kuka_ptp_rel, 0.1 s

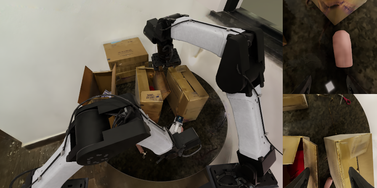R joints 29 129 120 -71 20 25, 447 -128 236, 31 -21 -93, 1 -97 23, 69. L joints -76 134 72 -4 -25 -41, 182 -125 34, 50 -26 -82, -49 -87 -2, 61. Camera -76 36 678, 64 -6 -76, -9 -100 0

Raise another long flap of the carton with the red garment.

R: PTP_REL {A1 0.27, A2 -0.29, A3 1.75, A4 -0.84, A5 -2.01, A6 0.96}
R: GRIP(70.4)
L: PTP_REL {A1 0.18, A2 0.87, A3 0.26, A4 0.47, A5 0.15, A6 0.16}
L: GRIP(61.8)
